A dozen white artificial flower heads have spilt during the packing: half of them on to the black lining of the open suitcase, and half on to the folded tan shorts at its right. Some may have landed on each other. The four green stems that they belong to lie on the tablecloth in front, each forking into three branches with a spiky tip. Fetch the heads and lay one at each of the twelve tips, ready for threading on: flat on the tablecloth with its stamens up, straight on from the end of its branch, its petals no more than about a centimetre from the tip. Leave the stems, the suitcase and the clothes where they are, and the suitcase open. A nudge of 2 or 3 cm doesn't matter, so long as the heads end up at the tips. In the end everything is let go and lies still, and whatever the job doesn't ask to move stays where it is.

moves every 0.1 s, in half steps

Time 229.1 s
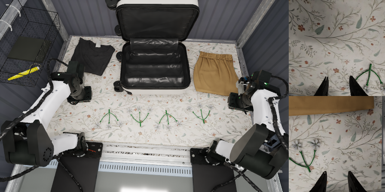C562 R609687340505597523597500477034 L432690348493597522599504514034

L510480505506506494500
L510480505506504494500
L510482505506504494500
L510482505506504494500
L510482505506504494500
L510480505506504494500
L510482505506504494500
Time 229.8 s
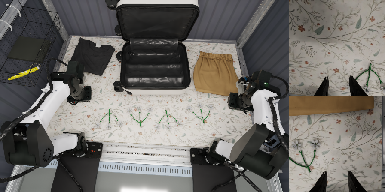C562 R609687340505597523597500477034 L432689349494597522599503513034

L508484503504504494500
L508486503504504494500
L508488503504504494500
L506488504504504494500
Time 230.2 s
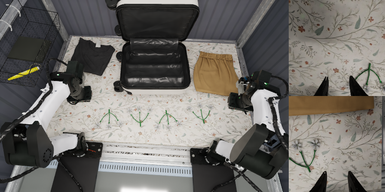C562 R609687340505597523597500477034 L432689349494597523599503513034

L506486504504502496500
L506488504
L506488504
L506488504504502494500
L506488504504502494500
L506488504504502494500
L506488504
L506488504
L506488504
L506488504
L504488504
L504488504
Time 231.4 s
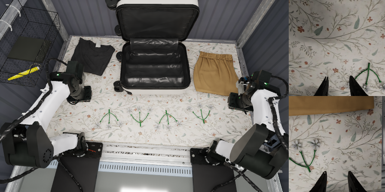C562 R609687340505597523597500477034 L433689349495597523599502512034

L504488504
L504490504
L504490504
L504492502
L504492502
L504492502
L504492502
L504492502
L504492502
L502494502
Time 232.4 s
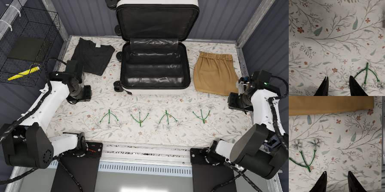C562 R609687340505597523597500477034 L433688349496597524599501512034

L502496502
hold
hold
hold
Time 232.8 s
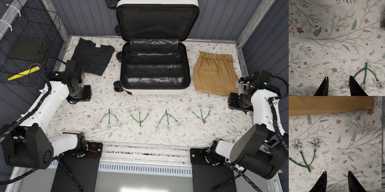C562 R609687340505597523597500477034 L433687349497597524599501512034

hold
hold
hold
hold
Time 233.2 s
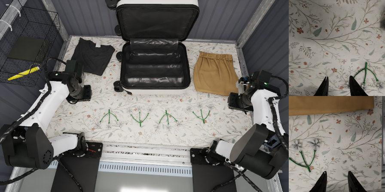C562 R609687340505597523597500477034 L433687349497597524599501512034

done
